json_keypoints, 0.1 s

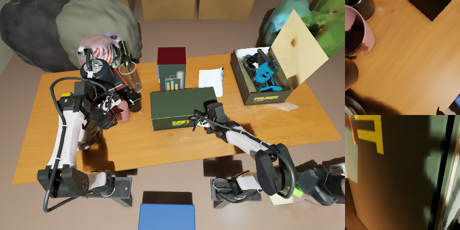R 341 -185 102, 71 10 -70, 69 9 72, 92. L 247 271 220, 31 -28 -91, -64 -77 2, 52. Camera -190 -26 978, 52 3 -85, 2 -100 -2
{"right": {"points": [255.5, -196.2, 185.7, 302.0, -189.5, 62.0, 379.3, -179.7, 141.9]}, "left": {"points": [210.1, 304.7, 329.3, 224.3, 243.7, 220.8, 270.5, 298.6, 219.7]}}

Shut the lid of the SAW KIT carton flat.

{"right": {"points": [249.4, -197.6, 173.9, 291.9, -192.6, 48.6, 371.9, -182.6, 126.1]}, "left": {"points": [210.4, 304.7, 329.1, 223.9, 243.3, 220.6, 271.0, 299.2, 219.4]}}
